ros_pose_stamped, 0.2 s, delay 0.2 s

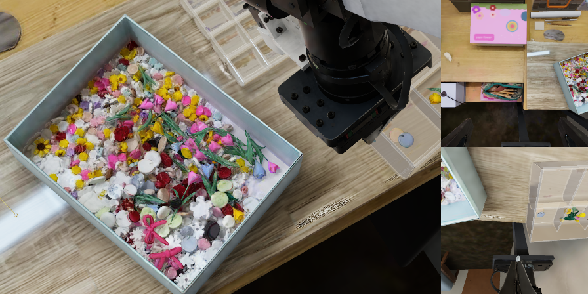R 222 -156 113, -27 -12 -96, 16 -98 7, 3. L 273 278 312, 46 2 -89, 2 -100 -1, 95. Camera 58 74 844, 27 -15 -95, -50 -87 0
right_pose: {position: {x: 0.2220, y: -0.1555, z: 0.1128}, orientation: {x: 0.986, y: 0.077, z: -0.142, w: 0.048}}
right_gripper: {position: 0.0027}
left_pose: {position: {x: 0.2731, y: 0.2782, z: 0.3125}, orientation: {x: -0.972, y: -0.009, z: -0.237, w: 0.006}}
left_gripper: {position: 0.0946}

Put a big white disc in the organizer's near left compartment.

right_pose: {position: {x: 0.2203, y: -0.2037, z: 0.1100}, orientation: {x: 0.990, y: 0.069, z: -0.122, w: 0.012}}
right_gripper: {position: 0.0008}
left_pose: {position: {x: 0.2730, y: 0.2782, z: 0.3126}, orientation: {x: -0.972, y: -0.009, z: -0.237, w: 0.006}}
